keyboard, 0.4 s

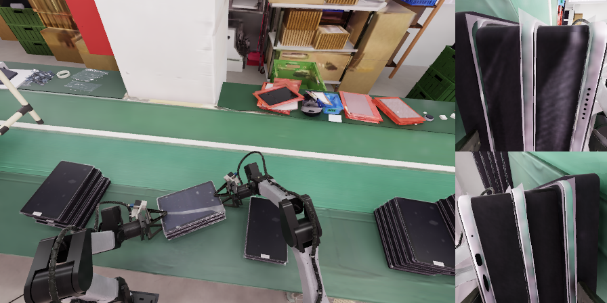R -8 812 437, -94 30 -19, 31 95 -3, 78. L -228 811 339, 86 27 44, 24 -96 13, 93. Camera 890, 2 75 66, 100 -3 0

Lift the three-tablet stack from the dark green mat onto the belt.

R> a11 r11 w9 i3 q2 j5 x6 L> d2 r13 w22 i3 e1 x1
